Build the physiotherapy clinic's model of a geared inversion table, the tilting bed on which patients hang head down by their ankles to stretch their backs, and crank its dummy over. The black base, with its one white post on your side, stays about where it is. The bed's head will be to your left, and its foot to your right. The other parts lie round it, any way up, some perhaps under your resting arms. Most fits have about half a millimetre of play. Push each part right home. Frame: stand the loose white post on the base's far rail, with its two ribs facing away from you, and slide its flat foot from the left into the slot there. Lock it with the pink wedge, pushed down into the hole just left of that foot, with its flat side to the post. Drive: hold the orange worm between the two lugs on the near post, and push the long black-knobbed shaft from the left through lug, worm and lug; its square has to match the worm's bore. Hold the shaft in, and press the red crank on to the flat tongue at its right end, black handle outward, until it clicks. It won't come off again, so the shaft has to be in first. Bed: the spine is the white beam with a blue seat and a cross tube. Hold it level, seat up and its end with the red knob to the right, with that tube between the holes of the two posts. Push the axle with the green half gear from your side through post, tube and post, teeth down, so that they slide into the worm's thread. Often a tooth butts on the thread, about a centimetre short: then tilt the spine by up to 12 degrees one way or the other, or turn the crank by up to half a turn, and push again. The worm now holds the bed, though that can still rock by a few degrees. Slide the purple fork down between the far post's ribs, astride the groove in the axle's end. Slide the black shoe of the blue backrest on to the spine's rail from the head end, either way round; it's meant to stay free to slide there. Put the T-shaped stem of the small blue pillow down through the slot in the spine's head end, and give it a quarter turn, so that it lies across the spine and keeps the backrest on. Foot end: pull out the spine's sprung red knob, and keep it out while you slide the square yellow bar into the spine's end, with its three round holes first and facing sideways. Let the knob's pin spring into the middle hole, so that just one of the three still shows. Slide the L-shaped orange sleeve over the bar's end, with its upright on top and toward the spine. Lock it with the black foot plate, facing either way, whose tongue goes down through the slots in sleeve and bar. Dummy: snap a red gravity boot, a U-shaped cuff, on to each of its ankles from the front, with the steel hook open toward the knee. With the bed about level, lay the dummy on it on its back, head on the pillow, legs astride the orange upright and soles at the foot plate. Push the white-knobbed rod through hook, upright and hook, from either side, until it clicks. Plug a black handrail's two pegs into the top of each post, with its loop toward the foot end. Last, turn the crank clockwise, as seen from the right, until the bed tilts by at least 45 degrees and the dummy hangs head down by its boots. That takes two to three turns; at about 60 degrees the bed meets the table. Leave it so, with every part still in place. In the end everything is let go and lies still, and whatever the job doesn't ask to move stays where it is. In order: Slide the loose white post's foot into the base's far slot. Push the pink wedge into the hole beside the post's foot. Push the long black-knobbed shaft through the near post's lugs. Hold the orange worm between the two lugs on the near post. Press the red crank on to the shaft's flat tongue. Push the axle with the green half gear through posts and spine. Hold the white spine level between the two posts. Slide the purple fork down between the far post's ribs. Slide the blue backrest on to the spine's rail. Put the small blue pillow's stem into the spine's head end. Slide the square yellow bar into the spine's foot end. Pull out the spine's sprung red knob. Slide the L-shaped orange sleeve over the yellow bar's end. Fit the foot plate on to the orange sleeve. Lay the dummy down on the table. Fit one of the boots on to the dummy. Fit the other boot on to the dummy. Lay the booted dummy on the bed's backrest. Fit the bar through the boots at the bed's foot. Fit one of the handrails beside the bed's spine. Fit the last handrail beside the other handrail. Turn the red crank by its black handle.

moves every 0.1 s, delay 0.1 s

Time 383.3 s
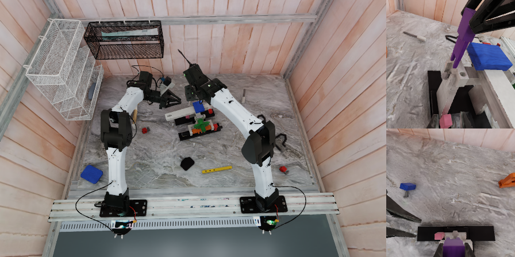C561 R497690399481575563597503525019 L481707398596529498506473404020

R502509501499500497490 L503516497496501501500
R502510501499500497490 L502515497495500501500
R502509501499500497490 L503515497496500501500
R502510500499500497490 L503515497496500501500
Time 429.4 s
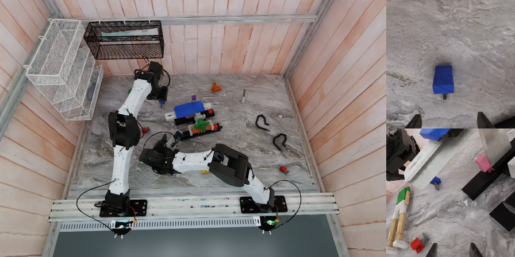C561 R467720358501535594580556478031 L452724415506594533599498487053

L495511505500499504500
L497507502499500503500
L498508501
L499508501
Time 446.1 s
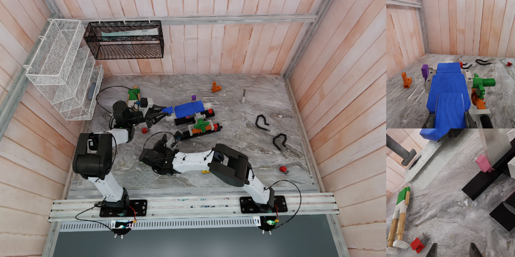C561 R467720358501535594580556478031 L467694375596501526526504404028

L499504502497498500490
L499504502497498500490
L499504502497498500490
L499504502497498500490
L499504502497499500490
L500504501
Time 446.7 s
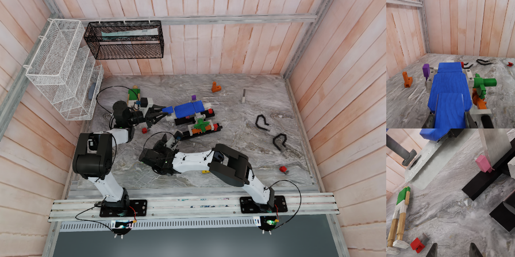C561 R467720358501535594580556478031 L467694376596501527527503404028

L500503500
L500502500
L500502500
L500502500
L500502500
L500502500
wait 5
L501505499
L502509498
L503511498498500500490
L502513499
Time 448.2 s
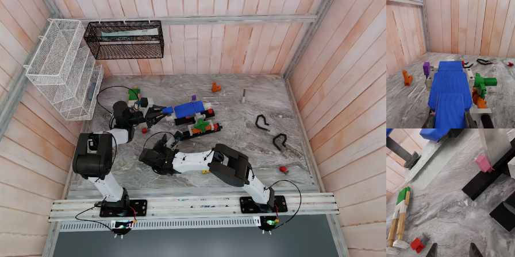C561 R467720358501535594580556478031 L467695376596502528528501404028

L502513500
L503514499498500500490
L503512499
L503511498
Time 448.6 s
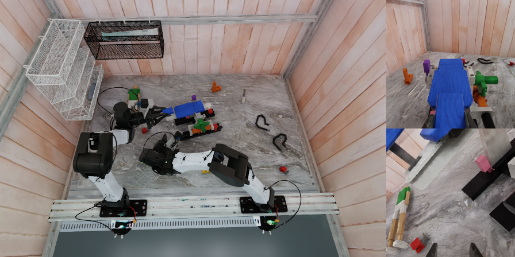C561 R467720358501535594580556478031 L467696376596502529529501404028

L500508500498500500490
L498505501500500500490
L498505501
L499505501
L500505500
L500505500
L500506500
L500505500
L500505500
L500506500
L500506500
L500505500
L500506500
L500506500
L500506500
L503506497498502500490
L505507494497504499490
L505509494496504499490
L503511494496503499490
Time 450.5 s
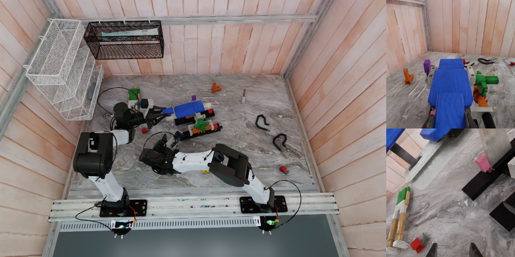C561 R467720358501535594580556478031 L467697376596501529529501404028

L503512496497502500490
L503512497
L503512497
L503511497
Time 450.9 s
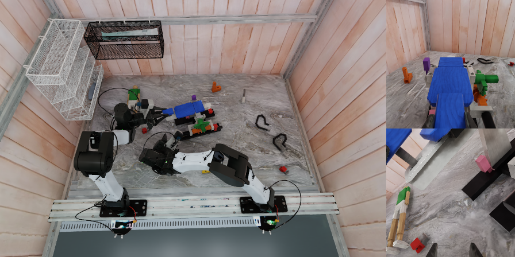C561 R467720358501535594580556478031 L467698376596501529529500404028

L500506500500500500490
L498503503502499500490
L498503503
L498503502
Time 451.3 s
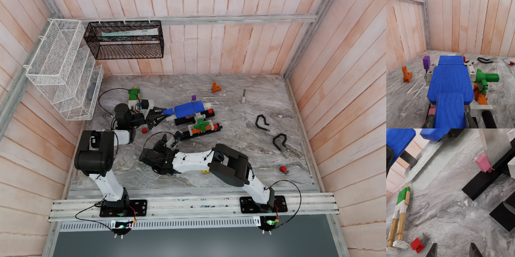C561 R467720358501535594580556478031 L467699376596501529529500404028

L500503501
L500502500
L500502500
L500502500
L500502500
L500502500
L500502500
L500502500
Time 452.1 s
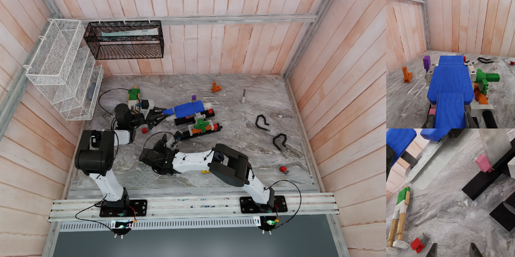C561 R467720358501535594580556478031 L467699376596501529529501404028

hold
L502505498
L504509496499501500490
L505512496
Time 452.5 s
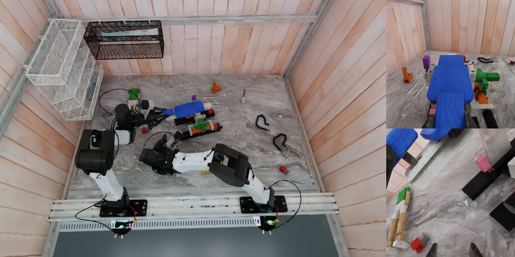C561 R467720358501535594580556478031 L467699376596501528528501404028

L504513498
L503513498498500501490
L503511498
L503509498
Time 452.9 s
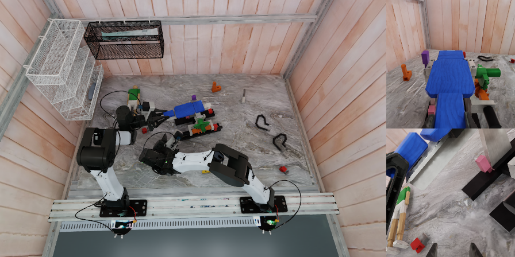C561 R467720358501535594580556478031 L467702376596501528528501404028

L503508498
L503508498
L503508498
L500505499
L498502501498500500490
L498502501
L499502501
L500502500
L500502501
L500502501
L500502501
L500502501
L500502501
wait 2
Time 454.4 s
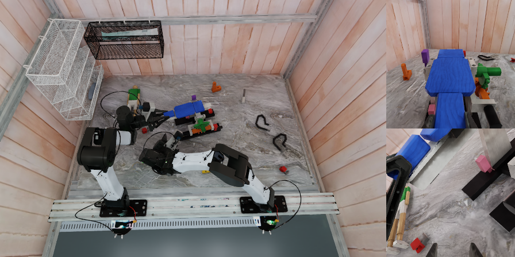C561 R467720358501535594580556478031 L467703376596501529528501404028

hold
hold
hold
hold
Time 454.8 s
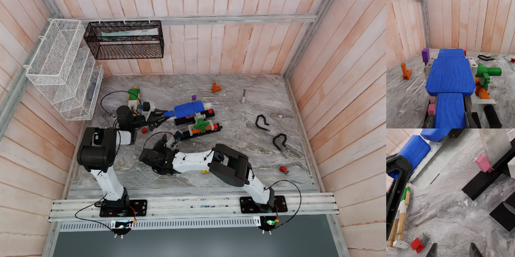C561 R467720358501535594580556478031 L467703376596502528528500404028

L500500500500502500490
L500500499499503499490
L502500498499497499490
L504498496499491499490
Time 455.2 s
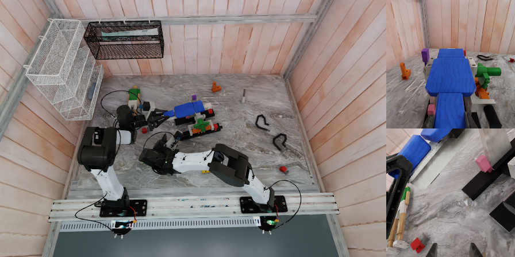C561 R467720358501535594580556478031 L467703376596502527527500404028

L504498495499486499490
L502498496498483499490
L501498498498482499490
L501498498499482499490
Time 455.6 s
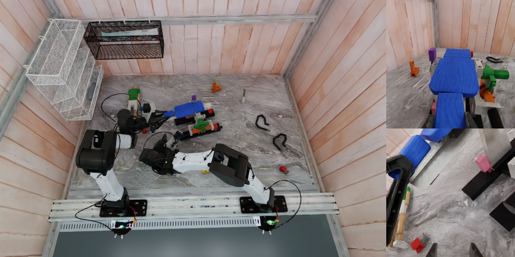C561 R467720358501535594580556478031 L467703376592502540540499408028

L501499498499487499490
L501499498499492499490
L499499500500496500490
L498500501
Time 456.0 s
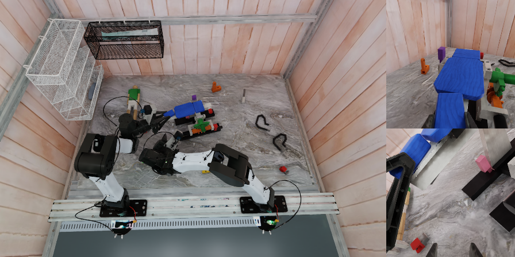C561 R467720358501535594580556478031 L467703376587502550550498413028

L498500501
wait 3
R508498501497498495500
R516496503494497491500
R525489500490493486500
R530480498488490483500
R539475494485486478500
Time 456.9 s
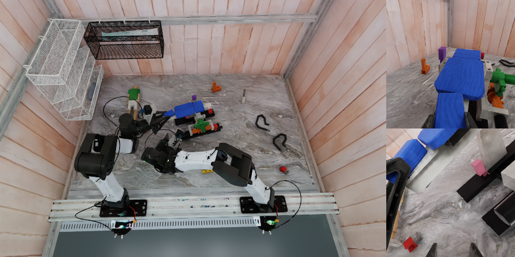C561 R471718358502539592585548478031 L467703376587502550550498414028

R544475489483483474500
R551483484480480470500
R554490482479478468500
R557498478477476468500 L502498497501496499490
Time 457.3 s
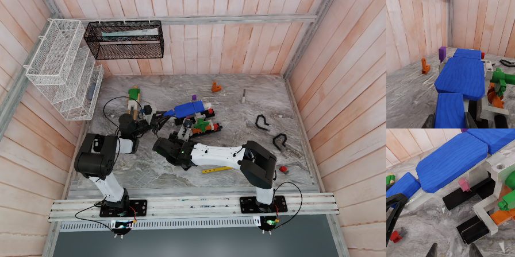C561 R485707356499551586595528485031 L467703376586502551551498414028

R558503475477475468500 L504496494501493498490
R557508472476473469500 L502495495500487497490
R557510469476472470500 L502495496499485497490
R555514467475471471500 L501498497498483498490
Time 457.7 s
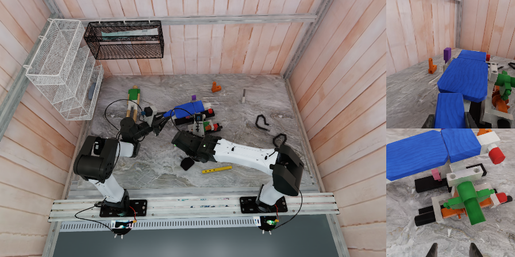C561 R503703351498566575600500503031 L467703375580501560560498420028

R554516464475470473500 L501501498497481498490
R552518462474468475500 L501502498496480499490
R550520459474467477500 L500503499496478499490
R546520457474466481500 L500503499496478499490
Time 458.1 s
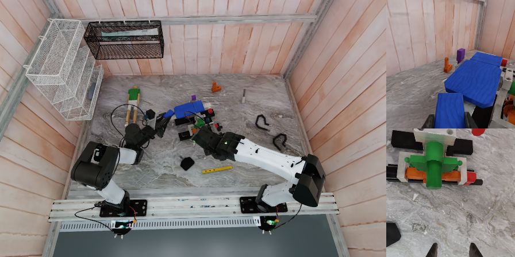C561 R520704343499581559593480529031 L467703375565502576576496435028

R542522456473465483500 L500503499496477498490
R537522455473463486500 L500499501497477497490
R533523454473462489500 L501496503497476497490
R527523452473461494500 L501500503497476498490
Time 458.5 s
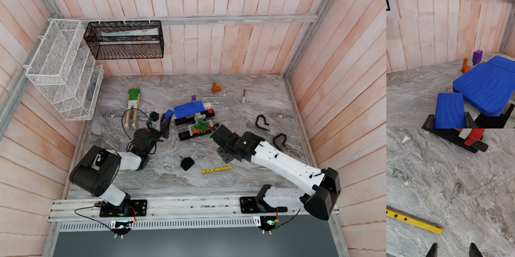C561 R535708333498592540577476559031 L467703375544503590590495456028

R522522452473460498500 L501504503496476498490
R515520454474459503500 L501504503496477498490
R510519456475459507500 L501504503496477498490
R503519460476459512500 L501504502496478498490
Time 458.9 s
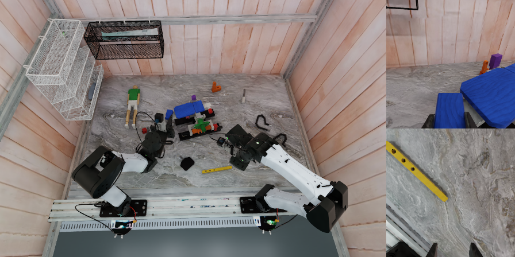C561 R544714323493598518553489584031 L468703375520505598598494480028

R497519463476460516500 L501504502496478498490
R489518473482461523500 L501504501496479498490
R484516481486463529500 L502504501497481498490
R480515490491467535500 L502504501497483498490
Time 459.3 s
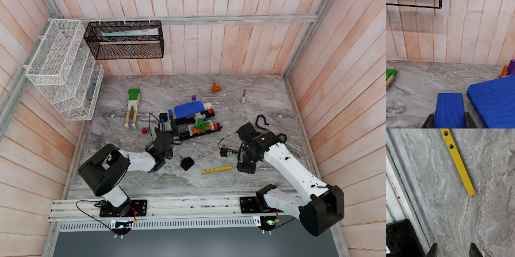C561 R547720316480598495523510597031 L468703375498507600600493502028

R477513498496470540500 L502504501498484499490
R478514506501476542500 L502503501498486499490
R479513512505481543500 L502503500498488499490
R481510516509487540500 L502503500498491499490
